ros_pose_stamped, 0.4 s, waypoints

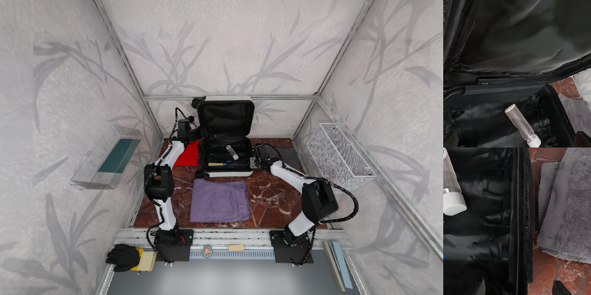R 408 -164 129, 62 3 -78, 5 -100 1, 53. L 556 166 255, 72 -55 -42, -25 -77 59, 91. Camera -113 46 892, 64 1 -77, 1 -100 -1
right_pose: {position: {x: 0.4084, y: -0.1642, z: 0.1293}, orientation: {x: -0.944, y: -0.024, z: -0.328, w: 0.005}}
right_gripper: {position: 0.0532}
left_pose: {position: {x: 0.5560, y: 0.1661, z: 0.2552}, orientation: {x: 0.842, y: 0.023, z: 0.418, w: 0.340}}
left_gripper: {position: 0.0909}

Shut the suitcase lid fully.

right_pose: {position: {x: 0.4088, y: -0.1637, z: 0.1297}, orientation: {x: -0.944, y: -0.027, z: -0.328, w: 0.006}}
right_gripper: {position: 0.0528}
left_pose: {position: {x: 0.5808, y: 0.1963, z: 0.3102}, orientation: {x: 0.747, y: 0.176, z: 0.475, w: 0.431}}
left_gripper: {position: 0.0911}
